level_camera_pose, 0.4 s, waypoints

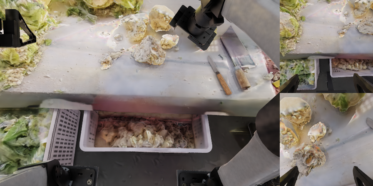R 159 403 402, -4 89 45, 81 29 -51, 93. L -271 249 240, 3 88 48, 100 -2 -2, 93. Camera 570, 0 91 42, 100 0 0
R540601350496589545581529449093 L432562310503588548600498498093

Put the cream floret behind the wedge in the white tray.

R533615367496586550572538441093
